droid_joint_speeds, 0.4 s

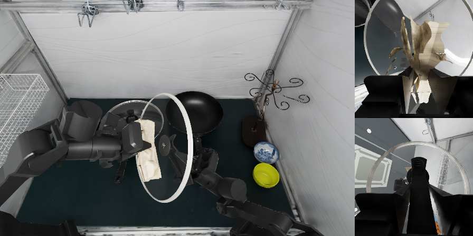R joints 41 61 14 84 -22 108, 171 -68 354, 31 77 56, 18 53 -83, 26. L joints -56 75 105 -64 9 -62, 160 15 421, 32 -77 -55, -14 -62 78, 20. Camera -136 -66 890, 65 -2 -76, -2 -100 0

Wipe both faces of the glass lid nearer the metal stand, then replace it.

[-0.02, -0.01, -0.02, 0.02, -0.04, 0.04, 1.00, -0.01, 0.01, -0.05, 0.06, -0.01, -0.01, 1.00]
